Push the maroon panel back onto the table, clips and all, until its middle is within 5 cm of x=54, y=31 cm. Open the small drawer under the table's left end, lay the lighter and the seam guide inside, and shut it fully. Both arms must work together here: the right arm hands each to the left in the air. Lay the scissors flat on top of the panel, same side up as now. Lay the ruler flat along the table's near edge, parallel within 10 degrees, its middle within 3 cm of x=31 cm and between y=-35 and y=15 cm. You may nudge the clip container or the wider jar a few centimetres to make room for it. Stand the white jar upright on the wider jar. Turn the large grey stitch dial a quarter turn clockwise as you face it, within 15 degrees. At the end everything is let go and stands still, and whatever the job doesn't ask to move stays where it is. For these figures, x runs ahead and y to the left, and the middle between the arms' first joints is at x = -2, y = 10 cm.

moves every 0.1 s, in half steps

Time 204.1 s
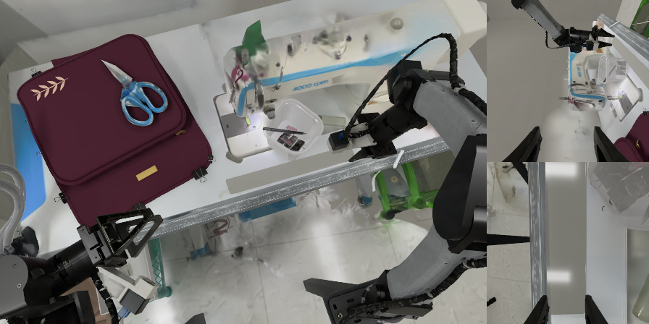C571 R562682314462592488472501596036 L465630269584501555499600500054

R502518500
R502520500
R500522500
R500522498501498496490
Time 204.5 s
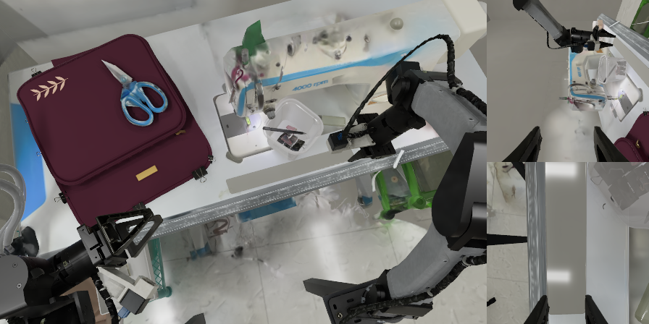C571 R562684314461592488472501596036 L465630269584501555499600500054

R501518496
R501516496
R501514496
R501514496
R501514494
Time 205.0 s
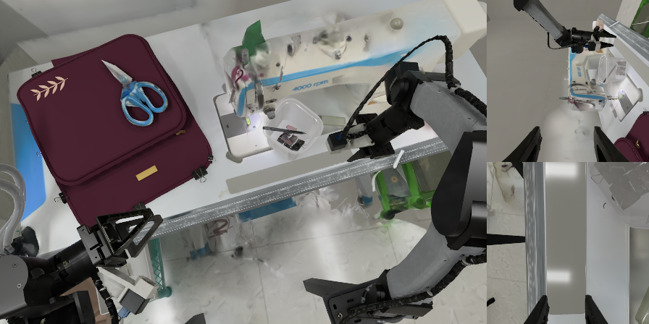C571 R562684314462592488472500596036 L465630269584501555499600500054

R501512494
R503510495
R504506499
R504504499
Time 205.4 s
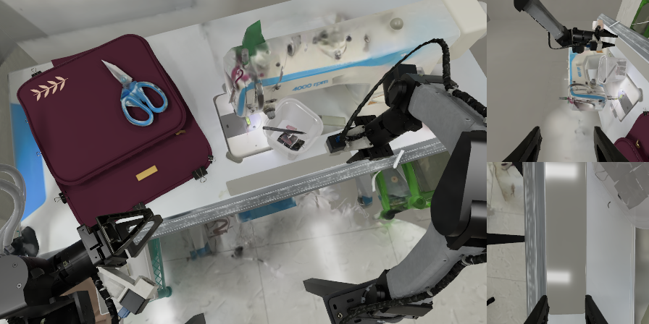C571 R561685314462592488472500596036 L465630269584501555499600500054

hold
hold
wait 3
R502500500500500500521
R502500500500500500521
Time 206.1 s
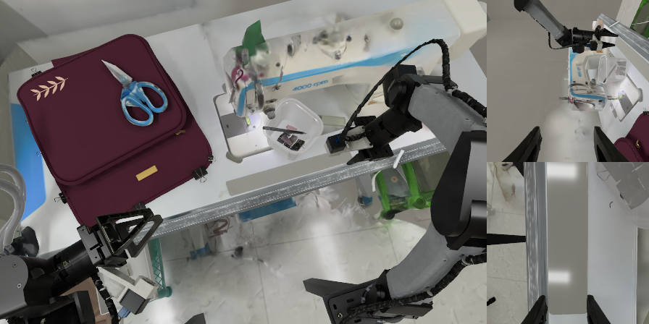C571 R561686314462592488472501596039 L465630269584501555499600500054

R502500500502500499517
hold
hold
hold
hold
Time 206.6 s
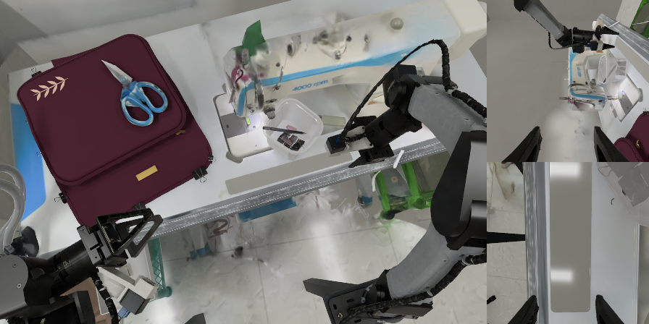C571 R562686314463592488472501596056 L465630269584501555499600500054

hold
R498476501
R498452501
R501434504500508506500
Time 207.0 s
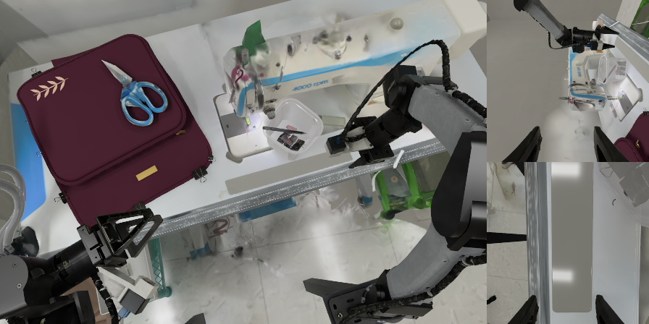C571 R562685313463592488472501596056 L465630269584501555499600500054

R504414509504514509500
R509418513508528517500
R512428511511538523500
R513448514512546528500
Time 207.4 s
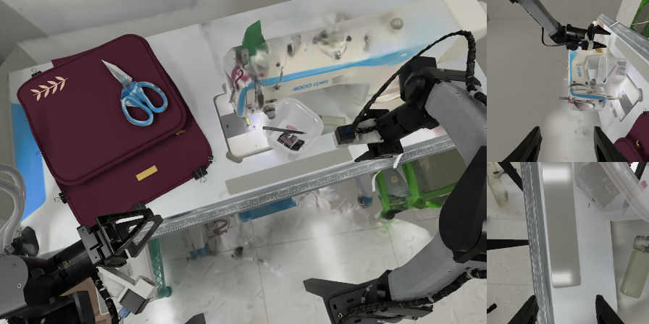C571 R564677315458591496483496598056 L465630269584501555499600500054

R506464516512550528500
R497474530513550528500
R493474544517550529500
R491472553521550532500
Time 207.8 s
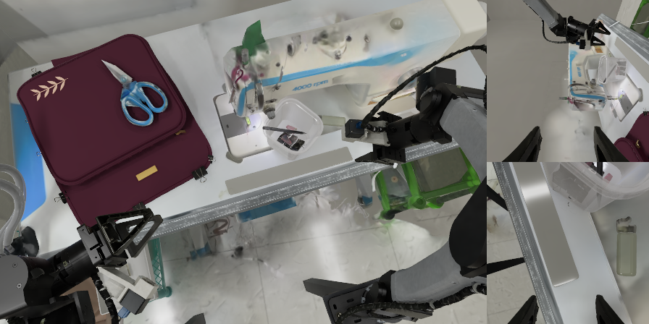C571 R565677315450586507504494600056 L465630269584501555499600500054

R491472560521550532500
R492470564523552533500
R491470570523552533500
R489468569523548533500
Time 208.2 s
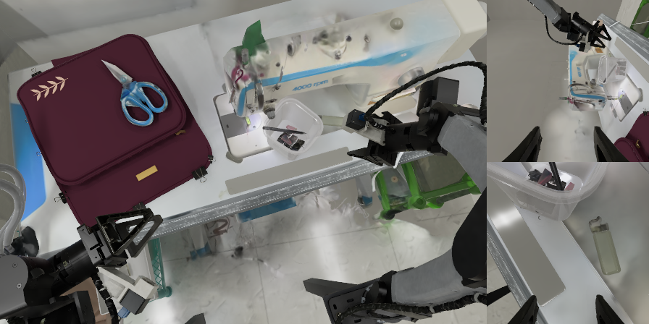C571 R564678319444579524529491595056 L465630269584501555499600500054

R491466568524544529500
R494464564523536524500
R499462553520526519500
R499460551520522518500
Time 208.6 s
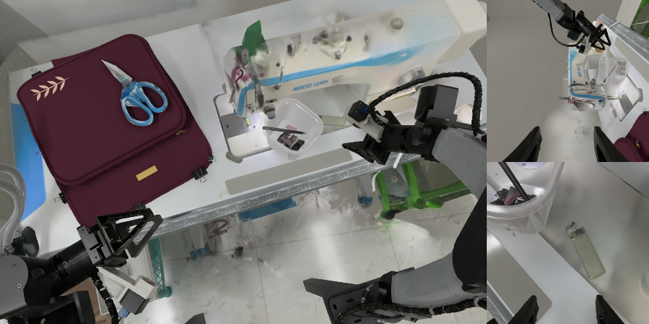C571 R563679323443573538548492587056 L465630269584501555499600500054

R498462547519520515500
R496466542518522517500
R495466544519522515500
R493464544519518515500
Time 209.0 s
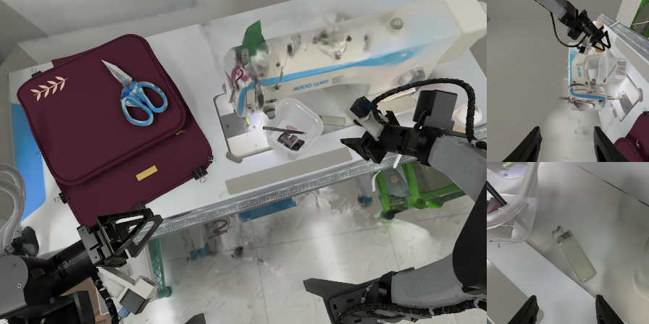C571 R563680326444569547559493581056 L465630269584501555499600500054

R494460540518512511500
R496458534517506506500
R497462526515502506500
R497464522516500504500
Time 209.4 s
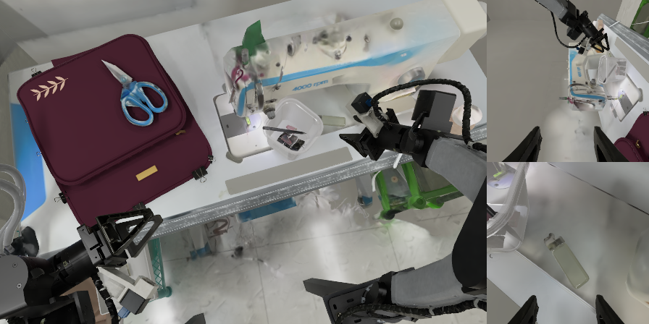C571 R563680328445567551562493578056 L465630269584501555499600500054

R495466519514500503500
R496466517514498503500
R496470516512498503500
R497478512508498502500
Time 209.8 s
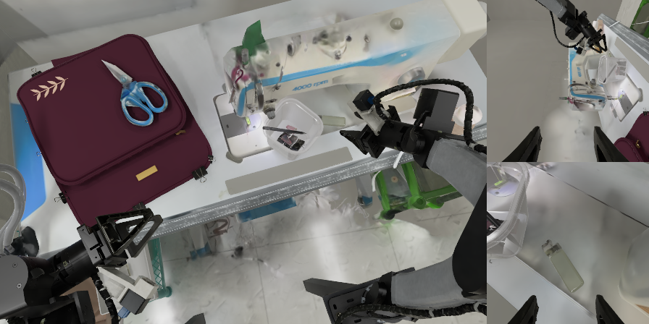C571 R562677330444564553563490577056 L465630269584501555499600500054

R498486510
R500492508
R500492506
R502494507
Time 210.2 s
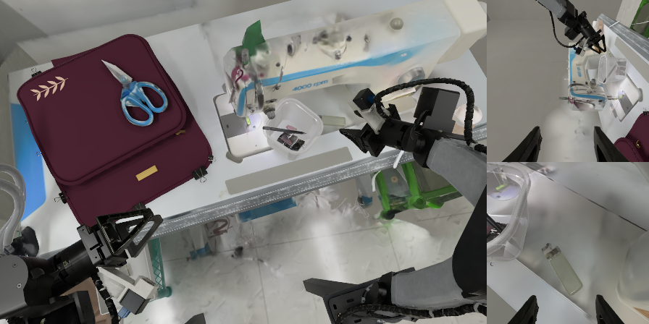C571 R562676330444563554562490577056 L465630269584501555499600500054

R503496505
hold
hold
hold
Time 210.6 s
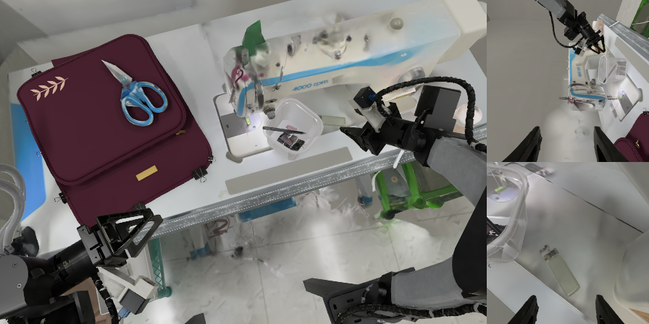C571 R562675331444563554562489577056 L465630269584501555499600500054

hold
R495514505498496500495
R487526509499492498495
R482538514497488497500
R481550512495488497500
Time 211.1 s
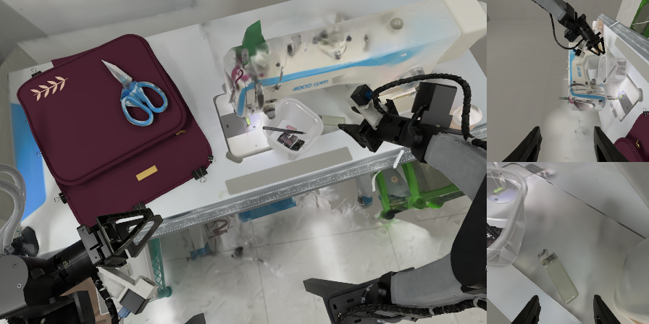C571 R561676333443563553560488579052 L465630269584501555499600500054

R486546507495490497500
R491538504499492498500
R495532505
R495530505
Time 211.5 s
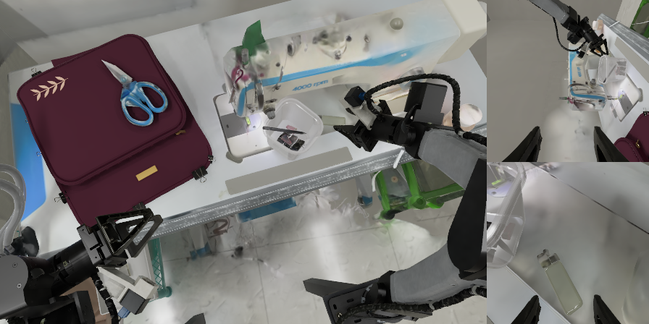C571 R559680334442564551558489581052 L465630269584501555499600500054

R493532502
R494534500
R496534499
R497536497
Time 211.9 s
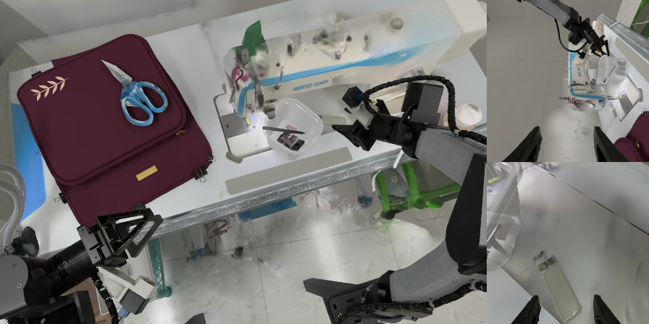C571 R559681335442563551557487581052 L465630269584501555499600500054

R497538495
R496536493
R496534491494498500500
R497530489494498500500
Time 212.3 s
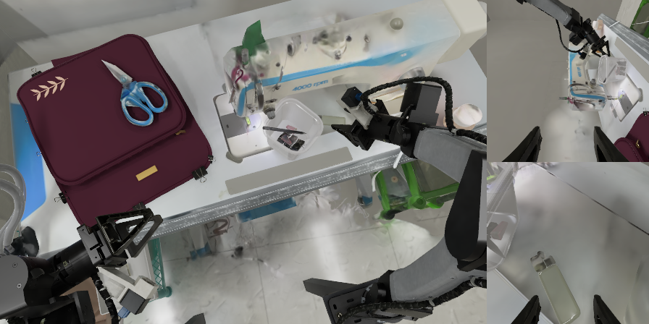C571 R559682336442563552557487581052 L465630269584501555499600500054

R497530489494498500500
R497530489494498500500
R497530489494498500500
R497526489494498500500
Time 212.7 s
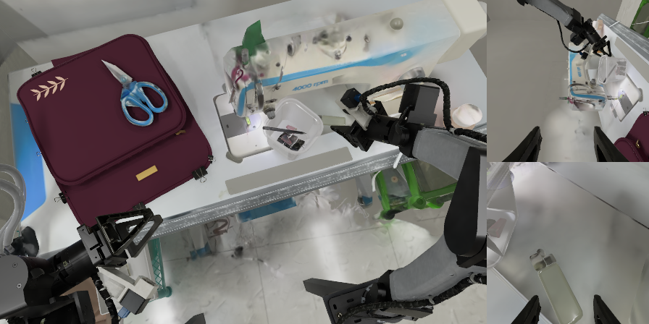C571 R559684336441563551557488581052 L465630269584501555499600500054

R497516489
R498508491
R498506493
R499506496
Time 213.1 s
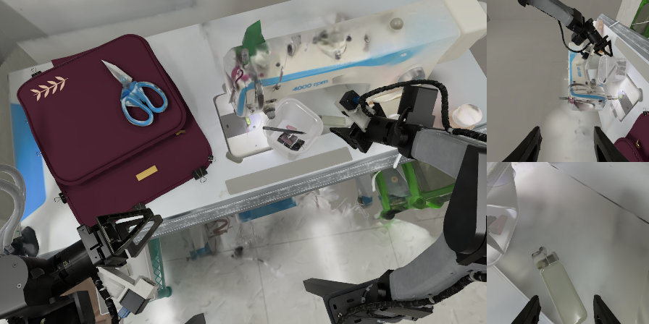C571 R558685335441563550556488582052 L465630269584501555499600500054

R499506496
R499506496
R499506496
R499506496
R501506496
R499504496
R499504496
R499504496
R501504496
R501506496496502499460
R501508496496502499460
